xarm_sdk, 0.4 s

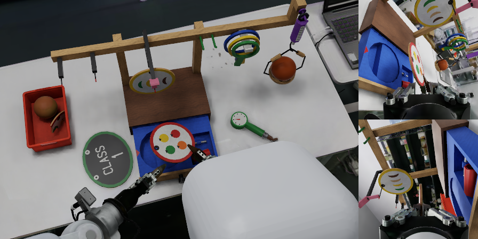R 428 -79 139, 84 53 9, -4 23 -97, 5. L 371 20 186, 54 -75 -38, -7 -49 87, 28. Camera -31 79 1314, 42 -12 -90, -27 -96 0
right.set_servo_cartesian([428.3, -78.9, 138.9, -84.8, 12.3, -56.9])
right.set_gripper_position(45)
left.set_servo_cartesian([371.0, 19.5, 186.3, 113.7, -18.8, 27.9])
left.set_gripper_position(269)

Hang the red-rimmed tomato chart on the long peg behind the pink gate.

right.set_servo_cartesian([411.3, -77.4, 133.7, -79.0, 21.0, -64.2])
right.set_gripper_position(0)
left.set_servo_cartesian([372.3, 20.4, 186.6, 113.7, -18.8, 28.0])
left.set_gripper_position(277)
